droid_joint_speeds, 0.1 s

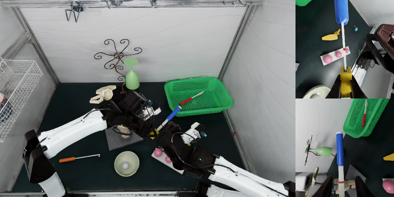R joints 61 49 47 -37 53 98, 229 -172 257, 92 1 -39, -35 -43 -83, 41. L joints -52 100 94 -49 26 -16, 218 -90 228, -3 -67 -74, -69 -52 50, 16. Camera -140 -65 878, 65 0 -76, -1 -100 0

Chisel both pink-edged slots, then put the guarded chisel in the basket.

[-0.27, -0.29, 0.21, -0.53, -0.82, 0.08, 0.56, 0.03, 0.04, -0.15, 0.05, 0.43, 0.29, 1.00]
